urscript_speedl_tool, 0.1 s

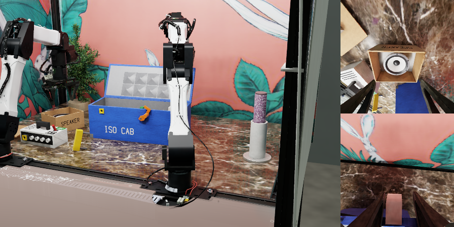R 53 268 1631, 20 68 70, 97 -1 -26, 55. L -433 402 1602, 1 100 0, 66 -1 75, 91. Camera 518, 0 27 96, 100 0 0

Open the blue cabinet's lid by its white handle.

speedl(in_tool([0.015, 0.003, -0.020, 0.00, 0.00, 0.00]), a=5) # right
rq_move(101) # right
speedl(in_tool([0.000, 0.000, 0.000, 0.00, 0.00, 0.00]), a=5) # left
rq_move(0) # left
